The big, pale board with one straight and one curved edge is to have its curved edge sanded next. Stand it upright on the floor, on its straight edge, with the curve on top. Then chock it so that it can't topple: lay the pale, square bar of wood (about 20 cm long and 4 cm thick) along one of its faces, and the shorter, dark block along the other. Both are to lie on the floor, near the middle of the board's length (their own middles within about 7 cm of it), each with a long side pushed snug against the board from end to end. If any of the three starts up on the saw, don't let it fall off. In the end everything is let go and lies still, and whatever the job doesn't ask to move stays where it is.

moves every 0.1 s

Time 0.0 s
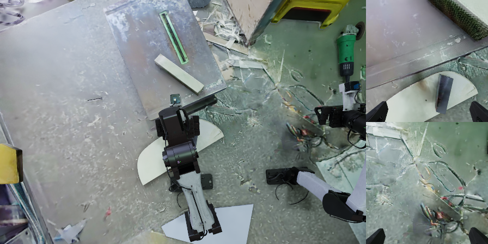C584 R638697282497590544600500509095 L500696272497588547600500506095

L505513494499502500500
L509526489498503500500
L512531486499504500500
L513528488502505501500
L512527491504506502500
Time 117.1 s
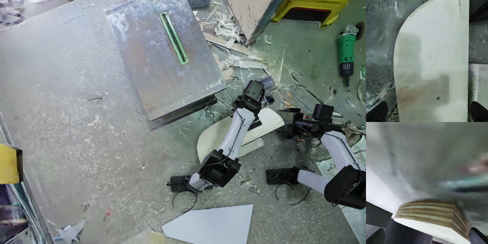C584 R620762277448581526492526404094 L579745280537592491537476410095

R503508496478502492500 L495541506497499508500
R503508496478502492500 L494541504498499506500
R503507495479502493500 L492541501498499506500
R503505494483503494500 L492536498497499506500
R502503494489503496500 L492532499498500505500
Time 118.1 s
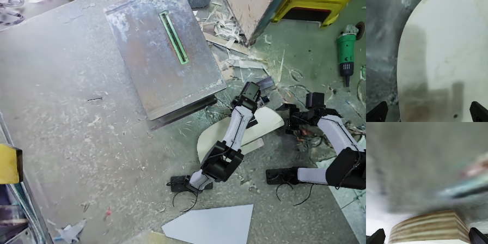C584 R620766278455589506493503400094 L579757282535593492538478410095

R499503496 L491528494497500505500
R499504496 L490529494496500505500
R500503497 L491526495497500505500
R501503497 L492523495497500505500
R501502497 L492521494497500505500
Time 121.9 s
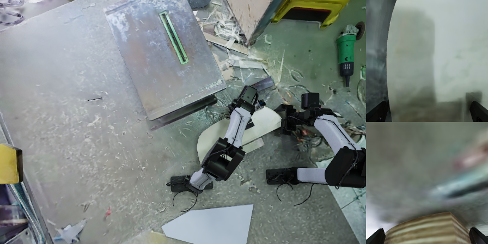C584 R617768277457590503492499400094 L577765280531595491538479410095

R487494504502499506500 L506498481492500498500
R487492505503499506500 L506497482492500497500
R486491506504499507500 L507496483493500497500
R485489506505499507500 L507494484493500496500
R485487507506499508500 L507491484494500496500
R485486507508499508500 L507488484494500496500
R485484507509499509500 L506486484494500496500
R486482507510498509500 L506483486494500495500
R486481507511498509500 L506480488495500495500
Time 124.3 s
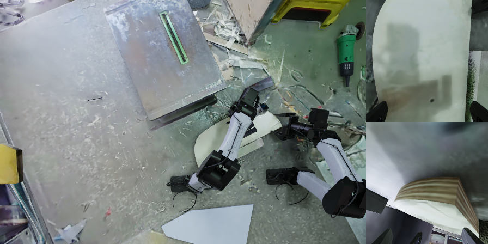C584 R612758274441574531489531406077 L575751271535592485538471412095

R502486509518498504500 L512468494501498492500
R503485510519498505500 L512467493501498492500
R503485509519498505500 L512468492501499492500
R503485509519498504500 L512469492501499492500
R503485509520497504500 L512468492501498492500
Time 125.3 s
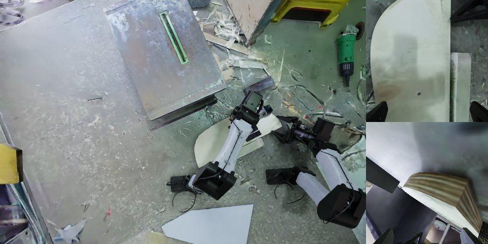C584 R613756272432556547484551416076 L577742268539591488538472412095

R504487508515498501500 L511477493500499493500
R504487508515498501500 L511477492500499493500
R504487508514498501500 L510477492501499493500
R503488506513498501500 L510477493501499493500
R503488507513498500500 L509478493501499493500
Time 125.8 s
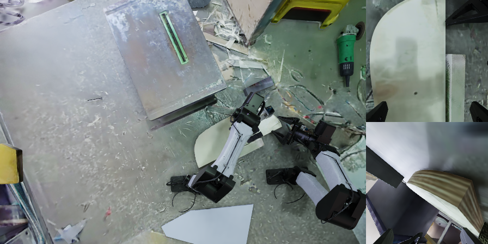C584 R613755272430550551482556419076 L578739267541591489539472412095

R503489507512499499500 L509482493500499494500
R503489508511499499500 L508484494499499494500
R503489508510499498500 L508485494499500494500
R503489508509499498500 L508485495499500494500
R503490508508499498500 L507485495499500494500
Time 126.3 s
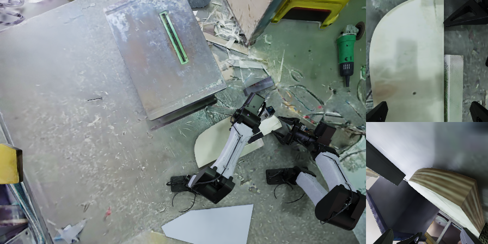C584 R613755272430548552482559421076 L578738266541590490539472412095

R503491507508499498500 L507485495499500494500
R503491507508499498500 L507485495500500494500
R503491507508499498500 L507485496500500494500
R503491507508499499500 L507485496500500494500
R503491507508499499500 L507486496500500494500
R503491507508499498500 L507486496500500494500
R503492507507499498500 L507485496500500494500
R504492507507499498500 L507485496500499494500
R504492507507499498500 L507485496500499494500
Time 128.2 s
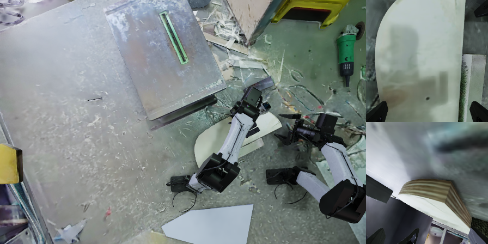C584 R616757271437570535490537408094 L576748272535593485539472413095

R507514504482501487500 L503511525503502500500
R507514506481502487500 L503511523503502500500
R507514508481503487500 L504511521503502500500
R507513509482503487500 L504511518503501499500
R506511508482503487500 L505510514503501499500
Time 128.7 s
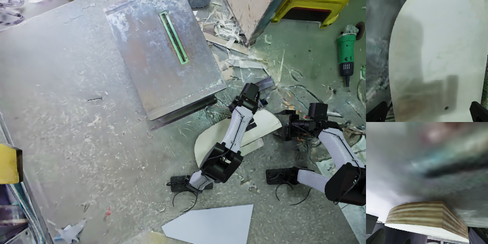C584 R616763273447583515494514401094 L575756277530594485539474412095

R506510507481503487500 L505510512503501498500
R504508505487503490500 L506510509503501497500
R503508503493503493500 L506511505502500497500
R500506500497502495500 L505512503
R499504502498502496500 L506511502
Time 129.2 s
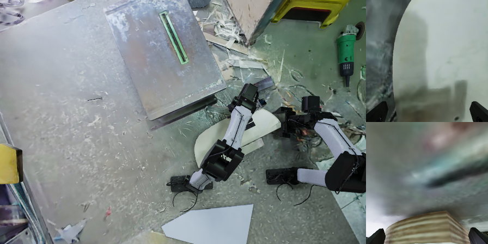C584 R615766274454589504494501400094 L575760279530595487539476411095

R499503502499501497500 L506508503
R498503503 L506507502
R497502503 L507507502
R495502503 L507507501
R494502502 L507508501
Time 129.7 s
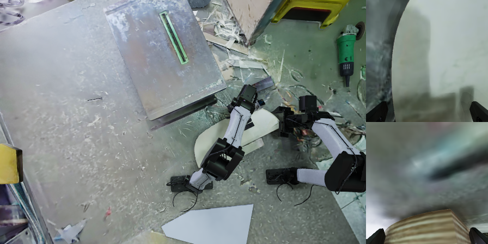C584 R614767274456590504493501400094 L575763279530595488539476411095

R495502501 L506505501
R496501501 L506503501
R496501501 L506501501
R496501501 L505500501
R496501502 L505500501
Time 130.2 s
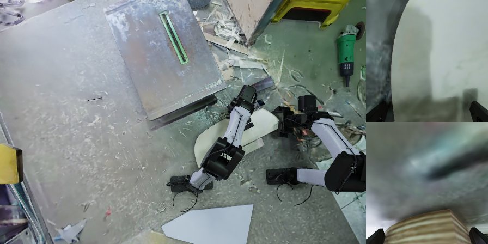C584 R614767274457590504492500400095 L575765279530595488539476411095

R496501502 L505500501
R496501502 L505500500
R496500502 L505500500
R496500502 L505500500
R496500501 L506499501
R496500502 L505499501
R496500502 L505499501
R496500502 L505499501
R496499503502499502500 L507499495498500498500
R495498505502499503500 L508499489496500497500
R494498505503499503500 L509499486495500497500
R494497506503499504500 L510499482495501497500
R494497505503499504500 L510499482494501497500
R494497505503499504500 L508500482494501498500
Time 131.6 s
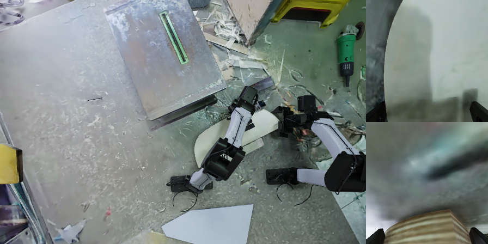C584 R614767274457590504492500400095 L577765278531594488538476411095

R493497506503499504495 L506500482493500498500
R492496507504499504495 L505500482493500498500
R491494509506498505495 L505498481493501498500
R490491512508497506507 L506495479493501498500
R488488515511497508500 L507491478493501497500
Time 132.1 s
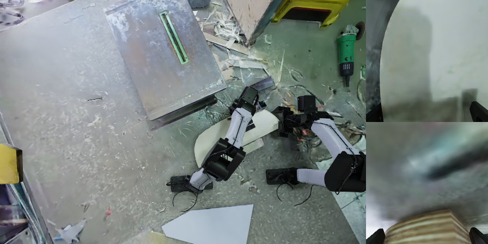C584 R614767274457590504492500400095 L577765277531594487538475411095

R487485518515496510500 L507487477493501497500
R487484517517496511500 L507485477494501498500
R487482517519496512500 L506482476494501499500
R487480517520496513500 L506479476495502499500
R488479517521496513500 L507476476495502498500
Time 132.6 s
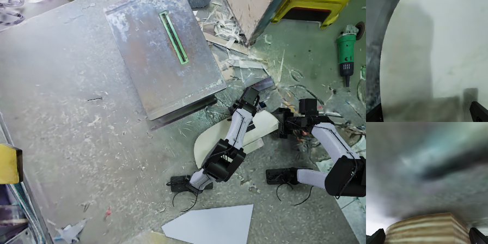C584 R613767274453588510492507401094 L577764276529595488539477411095

R489478518522496512500 L508473476496502497500
R490477518522496512500 L509472476496502497500
R491477518523496511500 L510471475497502497500
R492476517523496511500 L510471475497502496500
R493476517523495511500 L511471474497502496500
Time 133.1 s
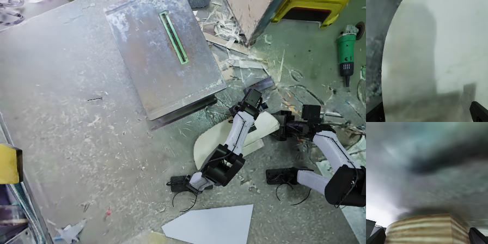C584 R612766273448583520491518402093 L576760275526596491540481410095

R493476516523495511500 L511472473496502496500
R493476516523495511500 L511472473496503496500
R494476515523495510500 L511472472496503496500
R494475515524495509500 L511472472496503496500
R495474515525496508500 L512471471496503497500
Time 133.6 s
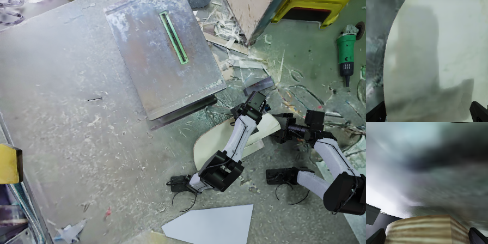C584 R612764272442576530489529405093 L576755274524597495540486409095

R495473514526496507500 L512471470497502497500
R495473514526496507507 L513470470497502497500
R496472514526496507500 L513470470497502497500
R496472514527496507500 L513470470497502496500
R497471513527496506500 L513470470497503496500
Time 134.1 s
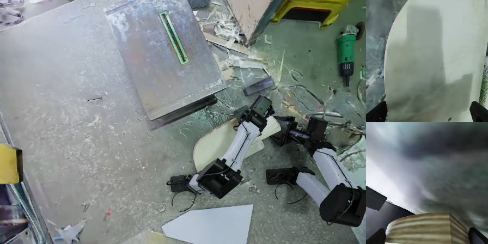C584 R612762270440568542487543411093 L577749271521598501540492409095

R497471513527496506500 L514470469497503496500
R497471512526497506500 L514471469495502496500
R497471512526497506500 L514471469495502495500
R497472511525497506500 L514472471495502495500
R497472510524497506500 L513473473495502495500
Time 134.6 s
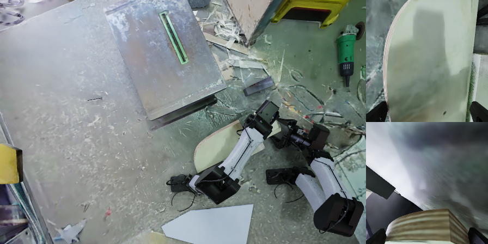C584 R613761269439559554483556419092 L579743267519598504540495409095

R497473510522497505500 L513475474495502495500
R498474509521497505500 L513476476495502494500
R498475509519496505500 L512479477495502494500
R498476509518496504500 L513481478495502494500
R497479509515496503500 L509481493498501493500
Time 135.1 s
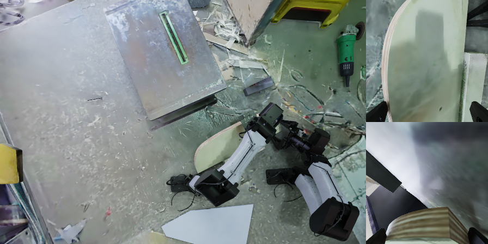C584 R613760269439552559481563425092 L580739265519598504541495409095

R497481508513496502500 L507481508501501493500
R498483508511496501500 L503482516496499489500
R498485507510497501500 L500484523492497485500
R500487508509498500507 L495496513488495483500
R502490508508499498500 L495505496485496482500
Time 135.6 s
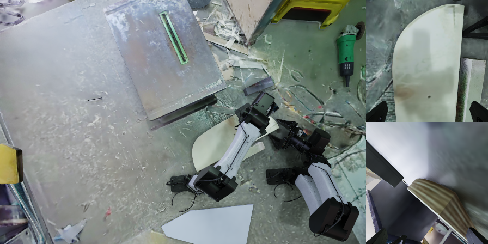C584 R612758269436548560481565427089 L577738271530595498546484413095

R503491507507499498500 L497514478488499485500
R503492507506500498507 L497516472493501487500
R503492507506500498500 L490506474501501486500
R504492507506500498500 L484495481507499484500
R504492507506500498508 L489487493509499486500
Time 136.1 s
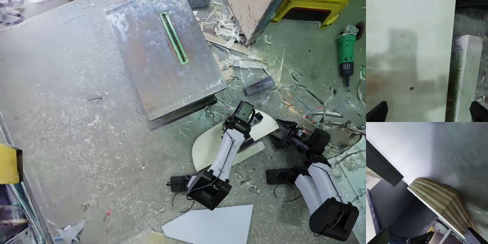C584 R611758269435548559481565427085 L569748258538592488547469417095

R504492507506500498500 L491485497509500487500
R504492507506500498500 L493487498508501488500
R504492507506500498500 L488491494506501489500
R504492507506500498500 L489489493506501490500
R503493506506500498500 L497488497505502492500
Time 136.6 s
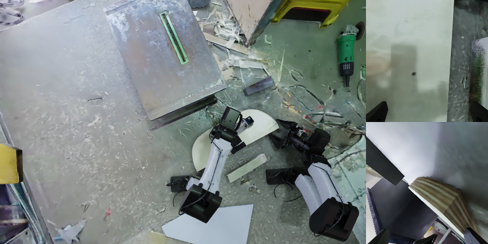C584 R611758269435547560482566427084 L563747256546589494547470417095

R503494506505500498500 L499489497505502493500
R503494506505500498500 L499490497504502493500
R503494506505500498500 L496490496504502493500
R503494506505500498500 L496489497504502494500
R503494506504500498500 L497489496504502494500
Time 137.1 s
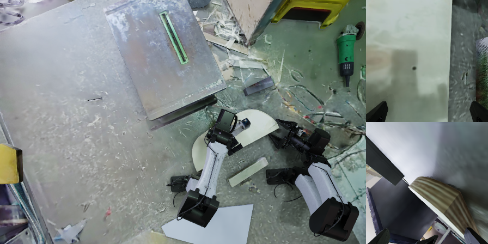C584 R611758269435547560482567428084 L560747255548587496546471416095

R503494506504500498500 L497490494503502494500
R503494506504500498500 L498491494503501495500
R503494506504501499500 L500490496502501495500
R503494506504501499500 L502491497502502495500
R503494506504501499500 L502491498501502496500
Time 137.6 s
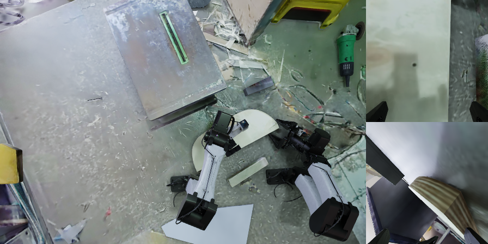C584 R611758269435547560482567428084 L559746254550587497545471416095

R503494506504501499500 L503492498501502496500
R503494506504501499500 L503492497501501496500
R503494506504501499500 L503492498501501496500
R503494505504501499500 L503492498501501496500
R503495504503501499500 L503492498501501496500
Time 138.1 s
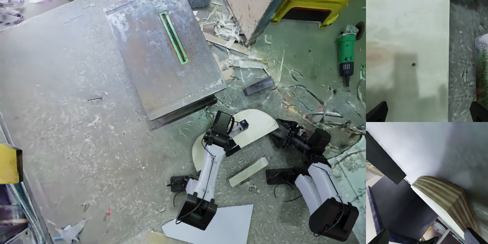C584 R612757270435546561482569429084 L559746254550587497545471415095

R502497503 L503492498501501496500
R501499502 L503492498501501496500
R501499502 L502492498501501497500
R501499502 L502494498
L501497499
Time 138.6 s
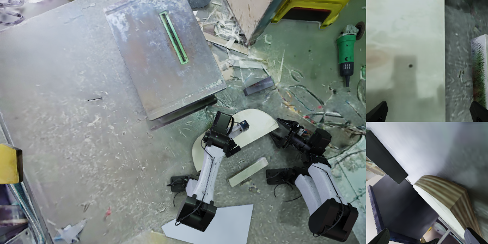C584 R612756270436546561483569430084 L559745253552585497544470415095

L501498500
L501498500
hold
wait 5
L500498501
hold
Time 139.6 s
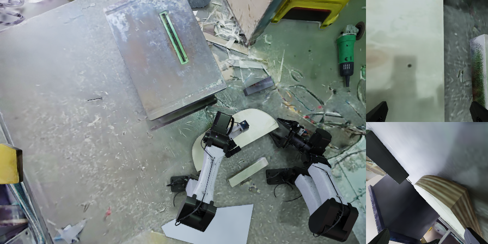C584 R612756270436545562482570430084 L559745253552585497543470415095

R502488499499500499514 L503499494502500501500
R504475497499500499509 L506499487503500502500
R498474496494498495506 L508500480504499503500
R488486491486495493500 L507503479504497505500
R478505488477494491500 L506506482503495506495
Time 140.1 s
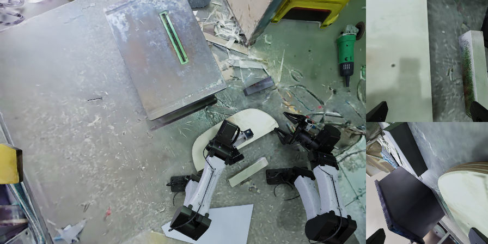C584 R612742275437547563489574434094 L562743245552586498540474412094

R477514488472494488500 L505506485504494507495
R479516490471496485500 L505507487504493507495
R483515492471498483500 L505506487505493506500
R485515491472498482500 L505506488505493506500
R487517490472499481500 L506505488505492506500
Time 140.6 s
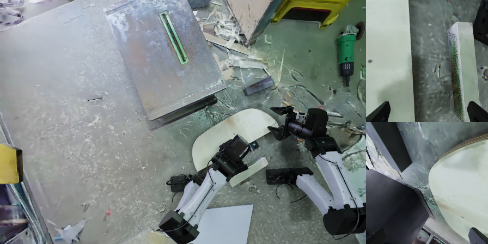C584 R600741279442570542509557418094 L566743235547588501541479411089

R488518489472498480500 L506505489505492506495
R489518487472498480500 L506505489506492506495
R490519486473497479500 L506505490506491506495
R491520484472497479500 L506504490507491505500
R491522483472496479500 L507504491507490505500
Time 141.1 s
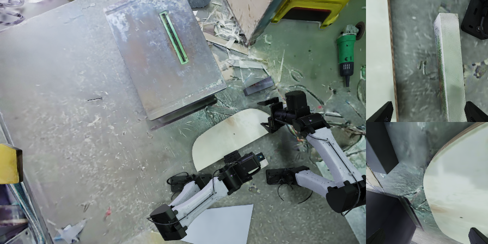C584 R590742283456587520525533409094 L569744225541591504541486410083

R492522482472496478500 L507504491507490505500
R493523480472495477500 L508504492507490504500
R494522479472495477500 L508503492507490504500
R497521478473495477500 L508503493507490504494
R502518476474496479500 L508502495507490504494
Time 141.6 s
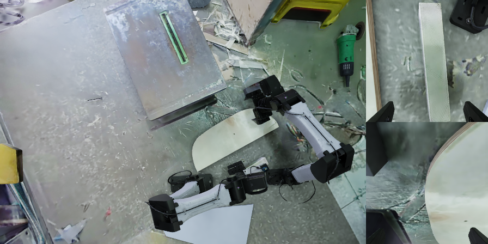C584 R580748288473596498536508407094 L571745216535593508542492410079

R506515474476497480500 L507500499507490502500
R511510471480498484500 L506497504506491501500
R512508471482498485500 L506496506506492500500
R512507472482498486500 L507496505506493501500
R509508475483498486500 L507497502506494501500
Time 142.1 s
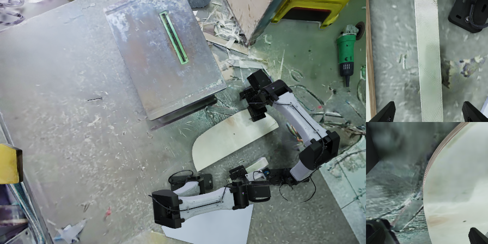C584 R578750289483598487539494408094 L573746213533594511546495411078

R508510475482497485500 L507497501505494501500
R509509474482497485500 L506497502505494501500
R509507474483498486500 L506497503505495500500
R513505473484499487500 L505497505505495500500
R515503472486499488500 L504498507505495500500
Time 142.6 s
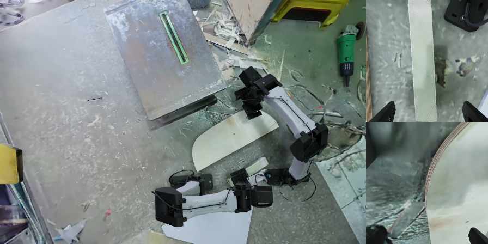C584 R575753289489597480541486410094 L574746210531594513546497412078

R516502473487499489500 L504498508505495500500
R516502473488499490500 L504497508505496499500
R515503474488500491500 L504497507505496499500
R515503475488500491500 L504497507505497499500
R514503475488500491500 L504497507504497499500
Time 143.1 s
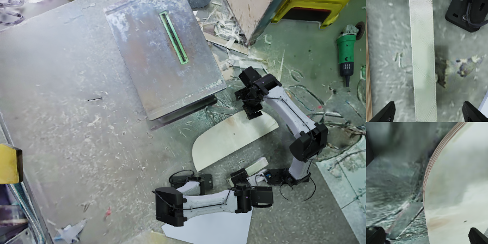C584 R576752289490597479541485410094 L574746210531594513547497412078

R514503475488499491500 L504497508504496499500
R514503475489499491500 L504497508504496499500
R514504475489499491500 L504497507504497499500
R514504475489499491500 L504497507504497499500
R514504475489499491500 L504497507504497499500
R514504475489500491500 L504497508504497499500
R514504475489500491500 L504497508504497499500
R514504476489500492500 L504497507504497499500
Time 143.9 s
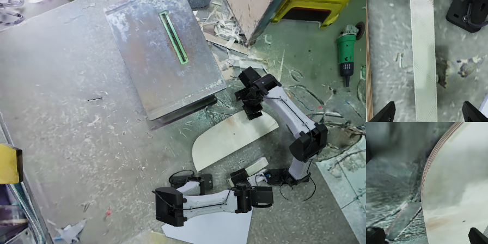C584 R576752288491597479541484410094 L574746211531594514547498412078

R514504477489500492500 L504497506504497499500
R514504477489500492500 L504497506503497499500
R513504478489500492500 L504497506503497499500
R513504478490500492500 L504498505503497499500
R513504479490500493500 L504498505503498499500
